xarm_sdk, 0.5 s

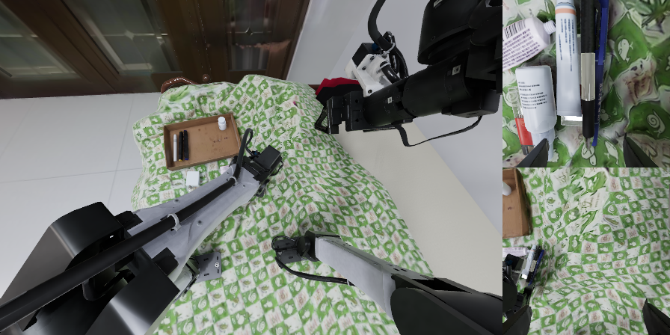R 278 -233 326, 46 1 -89, 0 -100 -1, 92. L 234 -31 51, 21 -4 -98, -32 -95 -3, 60. Camera 89 17 568, 39 -13 -91, -15 -99 7
right.set_servo_cartesian([277.6, -233.4, 325.6, -179.4, -27.3, 0.0])
right.set_gripper_position(849)
left.set_servo_cartesian([233.7, -31.2, 51.4, -178.1, -12.4, -19.0])
left.set_gripper_position(556)

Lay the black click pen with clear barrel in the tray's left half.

right.set_servo_cartesian([277.7, -233.4, 325.8, -179.3, -27.4, -0.1])
right.set_gripper_position(850)
left.set_servo_cartesian([234.8, -30.8, 49.6, -178.0, -12.7, -19.0])
left.set_gripper_position(238)
